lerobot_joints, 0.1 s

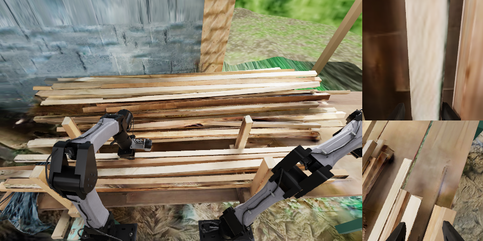R joints -65 119 130 -65 3 2, 213 -703 246, 21 -53 -82, -93 -37 1, 45. L joints -8 102 76 -63 8 82, 319 166 73, 0 -14 -99, -100 1 0, 43. Camera -122 -49 807, 66 -3 -75, -4 -100 0
{"right_j1.pos": -65.2, "right_j2.pos": 118.8, "right_j3.pos": 129.8, "right_j4.pos": -65.5, "right_j5.pos": 2.6, "right_j6.pos": 1.6, "right_grip.pos": 49, "left_j1.pos": -8.1, "left_j2.pos": 101.5, "left_j3.pos": 75.8, "left_j4.pos": -62.5, "left_j5.pos": 8.5, "left_j6.pos": 82.2, "left_grip.pos": 47}

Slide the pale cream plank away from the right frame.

{"right_j1.pos": -65.2, "right_j2.pos": 118.8, "right_j3.pos": 129.8, "right_j4.pos": -65.5, "right_j5.pos": 2.6, "right_j6.pos": 1.6, "right_grip.pos": 49, "left_j1.pos": -8.1, "left_j2.pos": 101.8, "left_j3.pos": 75.9, "left_j4.pos": -62.5, "left_j5.pos": 8.4, "left_j6.pos": 82.6, "left_grip.pos": 38}
